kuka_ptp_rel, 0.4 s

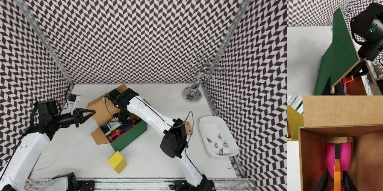R joints 50 129 132 -88 -22 -79, 243 77 157, -25 30 -92, 77 63 0, 27. L joints 11 66 50 -23 66 6, 299 208 250, 48 -84 -27, -67 -54 51, 4. Camera -42 -53 797, 64 0 -77, 0 -100 -1

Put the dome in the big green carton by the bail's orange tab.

R: PTP_REL {A1 3.64, A2 -6.95, A3 4.08, A4 0.03, A5 5.84, A6 2.05}
R: GRIP(27.7)
L: PTP_REL {A1 0.19, A2 0.15, A3 -0.06, A4 -0.42, A5 -0.05, A6 0.49}
L: GRIP(0.0)
